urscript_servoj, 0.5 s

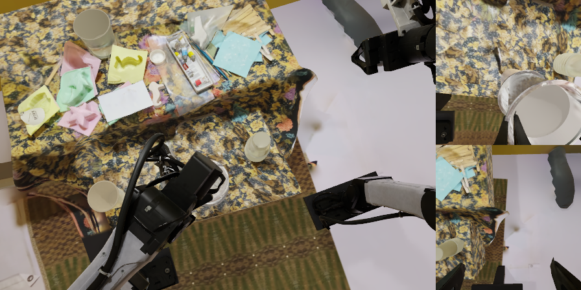R joints -14 78 100 -84 -6 -11, 278 -357 324, 48 0 -88, -2 -100 -1, 92. L joints -58 75 68 -67 -7 -66, 159 92 183, 26 -16 -95, 13 -97 20, 5. Camera 68 59 848, 24 -9 -97, -33 -94 0
servoj([-0.2368, 1.3555, 1.7374, -1.4681, -0.0978, -0.1860]) # right
rq_move(0) # right
servoj([-1.0197, 1.3113, 1.1786, -1.1647, -0.1257, -1.1572]) # left
rq_move(241) # left

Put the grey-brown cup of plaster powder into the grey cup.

servoj([-1.0088, 1.2834, 1.0576, -1.0762, -0.1261, -1.1385]) # left
rq_move(255) # left
